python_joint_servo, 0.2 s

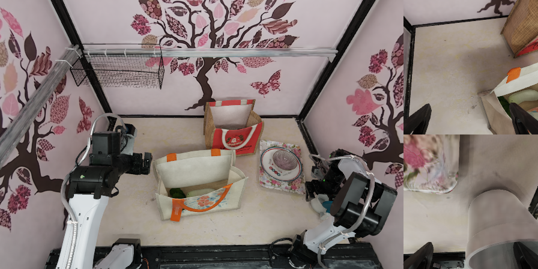R joints -32 96 64 -68 6 -27, 201 -450 70, -19 0 -98, -8 -100 1, 96. L joints -4 58 76 -63 5 5, 266 277 308, 71 -12 -70, -17 -99 0, 95. Camera -124 68 896, 64 -3 -77, -2 -100 2
right.servo_j([-0.563, 1.670, 1.122, -1.192, 0.096, -0.471])
right.gripper.move(0.096)
left.servo_j([-0.062, 1.019, 1.335, -1.092, 0.093, 0.079])
left.gripper.move(0.095)

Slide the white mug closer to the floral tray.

right.servo_j([-0.549, 1.654, 1.322, -1.399, 0.080, -0.453])
left.gripper.move(0.096)
